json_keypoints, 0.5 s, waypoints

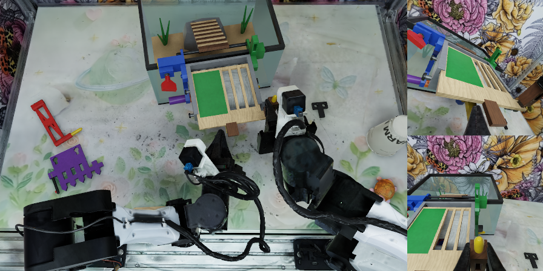R 279 -125 258, 96 17 -24, 18 -98 0, 18. L 237 -22 192, 100 -9 2, -9 -84 53, 0. Camera -1 3 844, 34 2 -94, 1 -100 -2
{"right": {"points": [164.2, -145.5, 286.6, 275.4, -106.0, 258.0, 282.2, -143.2, 258.2]}, "left": {"points": [117.2, -10.4, 188.7, 235.7, -29.9, 196.8, 237.6, -13.1, 186.2]}}

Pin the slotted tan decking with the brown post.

{"right": {"points": [164.1, -146.7, 297.1, 277.0, -115.8, 268.9, 280.6, -135.4, 269.0]}, "left": {"points": [117.2, -10.4, 188.6, 235.7, -30.0, 196.6, 237.5, -13.1, 186.0]}}
